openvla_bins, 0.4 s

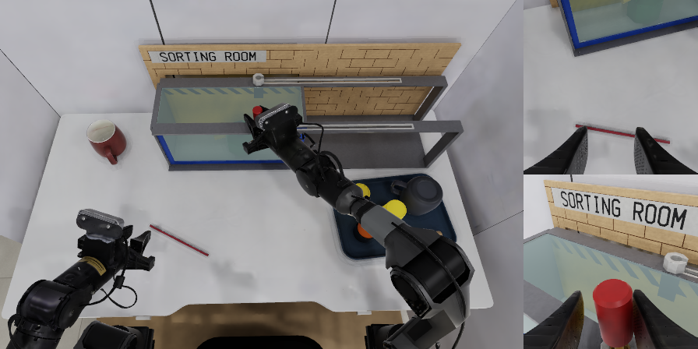R -14 -134 760, -56 -62 55, 82 -50 27, 33. L -251 120 673, 21 -30 93, 96 26 -13, 33. Camera 868, 1 -45 -89

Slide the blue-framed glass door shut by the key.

128 128 128 128 128 128 82 128 128 128 128 128 128 87
